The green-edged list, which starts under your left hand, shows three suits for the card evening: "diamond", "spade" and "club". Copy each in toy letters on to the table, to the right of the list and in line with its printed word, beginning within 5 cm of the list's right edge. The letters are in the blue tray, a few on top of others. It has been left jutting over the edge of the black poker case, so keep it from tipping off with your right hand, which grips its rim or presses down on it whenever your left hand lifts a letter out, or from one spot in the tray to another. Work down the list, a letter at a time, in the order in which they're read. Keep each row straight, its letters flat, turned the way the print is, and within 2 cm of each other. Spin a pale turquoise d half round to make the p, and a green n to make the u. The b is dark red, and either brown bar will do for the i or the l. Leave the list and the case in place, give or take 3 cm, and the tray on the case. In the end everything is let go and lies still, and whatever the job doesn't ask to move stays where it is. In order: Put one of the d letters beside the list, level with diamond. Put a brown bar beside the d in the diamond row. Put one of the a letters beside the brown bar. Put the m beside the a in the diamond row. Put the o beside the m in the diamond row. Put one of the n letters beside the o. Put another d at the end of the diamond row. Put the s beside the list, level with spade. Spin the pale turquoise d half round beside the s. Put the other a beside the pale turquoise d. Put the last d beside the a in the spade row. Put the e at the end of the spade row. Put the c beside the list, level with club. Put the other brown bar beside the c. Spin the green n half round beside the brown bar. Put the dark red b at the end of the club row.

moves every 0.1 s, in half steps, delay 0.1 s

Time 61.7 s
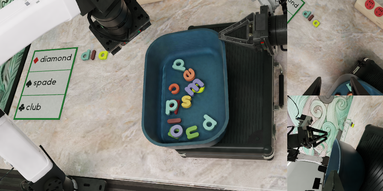C556 R478663364401503516506597523000 L433656371482593533584497554048

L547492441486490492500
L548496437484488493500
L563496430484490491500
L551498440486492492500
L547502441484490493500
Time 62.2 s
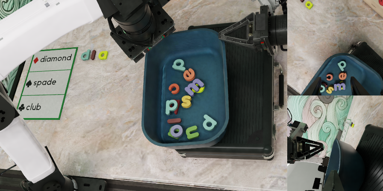C556 R478663364401503516506597523000 L446655363486595529583496555048

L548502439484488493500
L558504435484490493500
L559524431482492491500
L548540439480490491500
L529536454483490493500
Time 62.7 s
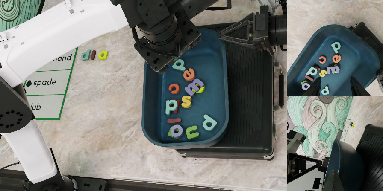C556 R478663364401503516506597523000 L457657354489597523582495557048

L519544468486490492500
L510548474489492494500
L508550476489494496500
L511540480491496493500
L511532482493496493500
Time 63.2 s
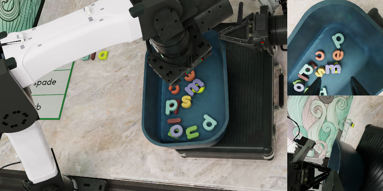C556 R478663364401503516506597523000 L459666351490598518580497560048

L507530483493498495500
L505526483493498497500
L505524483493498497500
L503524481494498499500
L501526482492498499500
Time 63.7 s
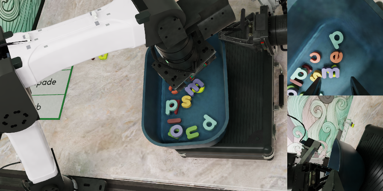C556 R478663364401503516506597523000 L460670351492598518580495560048

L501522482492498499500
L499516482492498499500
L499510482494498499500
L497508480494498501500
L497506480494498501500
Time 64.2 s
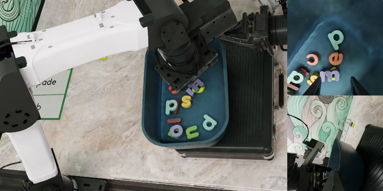C556 R478663364401503516506597523000 L461673351493598518580495560048

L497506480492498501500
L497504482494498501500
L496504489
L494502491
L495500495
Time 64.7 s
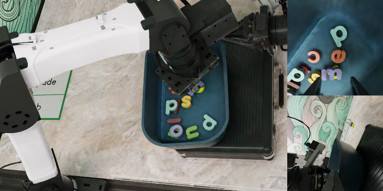C556 R478663364401503516506597523000 L461674349493598516579496561048

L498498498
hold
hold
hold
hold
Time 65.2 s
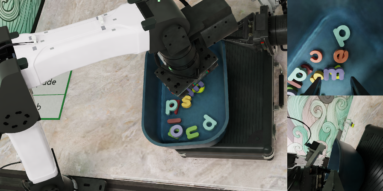C556 R478663364401503516506597523000 L460674348491598515579497561048

hold
L500504500498502502500
L498512498499504504500
L498516498497504505500
L498522500497504507500
L498520500497504507500
L500518500497504505500
L500510500
L500508500
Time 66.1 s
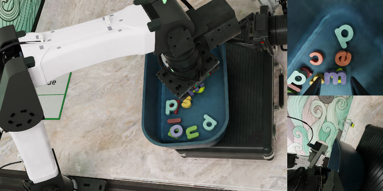C556 R478663364401503516506597523000 L460676348489598514579500561048

L500506500
L500506500
L500506500
L500506500
L500506502
L500506502
L500504502500500500485
L500502502500500500485
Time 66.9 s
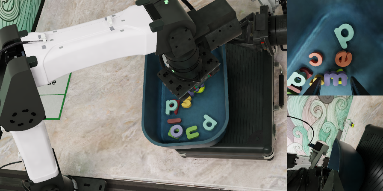C556 R478663364401503516506597523000 L460677348488598513580501560045

L500500502500500500491
hold
L503480504503500493500
L505462503506498489500
L503434504506502489507
L502406502506504489500
L492380510505512491500
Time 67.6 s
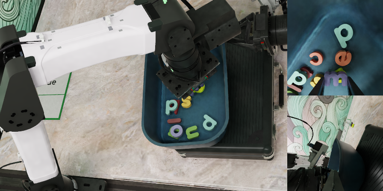C556 R478663364401503516506597523000 L460675348489598514581501559037

L480370516505520493500
L452392527504526497500
L430416539502528502500
L437444533501522504500
L437462537500522502500
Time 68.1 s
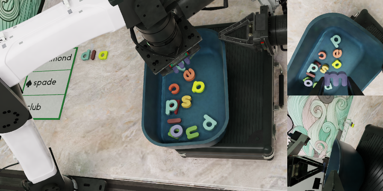C556 R478663364401503516506597523000 L456658353494599516587497550037

L438476541500524502500
L431478548502526500500
L427478559506526497500
L433478560507528495500
L437482560507530495500
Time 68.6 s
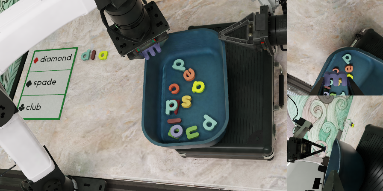C556 R478663364401503516506597523000 L442657362492599514592502540037

L463482543507524493500
L463492543507524493500
L460500548507524493500
L449508556507526493500
L461498547509518492500
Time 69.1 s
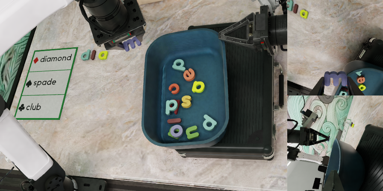C556 R478663364401503516506597523000 L431659371493599513596503528037

L469504544511522492500
L471512546513524492500
L460526552511526494500
L469514546513518494500
L476518547515520493500
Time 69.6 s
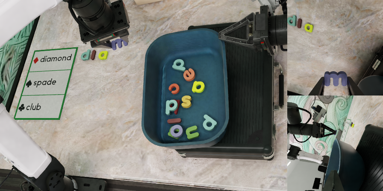C556 R478663364401503516506597523000 L420666378495599512598503518037

L478528548513522492500
L469540554513524494500
L474524549513518494500
L480534548513520494500
L480546550511522494500
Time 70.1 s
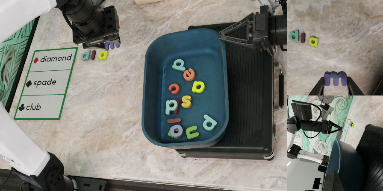C556 R478663364401503516506597523000 L413674384497599514600502508037

L476558551510522496500
L480542546510516496500
L491534540511518496500
L498528537513520496500
L498530533511518496500
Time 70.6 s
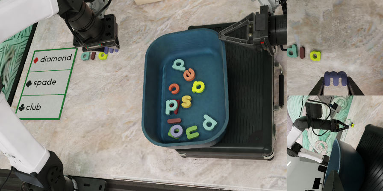C556 R478663364401503516506597523000 L408684388499599514600502497037

L495532529510514496500
L497524527510512496500
L500516524511510496500
L502512522510508496500
L504512522509506494500
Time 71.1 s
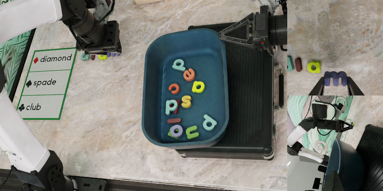C556 R478663364401503516506597523000 L407690390500599515599502489037

L503514520507506495500
L501516518508504497500
L503510516508504497500
L503504518508502497500
L503498518508500497500
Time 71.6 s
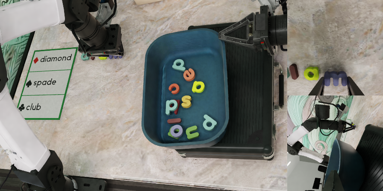C556 R478663364401503516506597523000 L406693390501599515599501485037

L503496516508500497500
L503496516508500497500
L502496514508498497500
L502496512506498497500
L501496508
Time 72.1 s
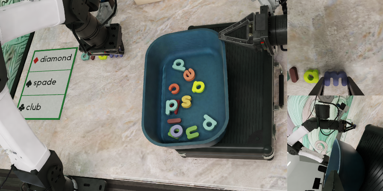C556 R478663364401503516506597523000 L407693391502598517599501485037

L501496506
L501496504
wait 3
L500502498
L499506494498498500500
L499510494
L499512492496498501500
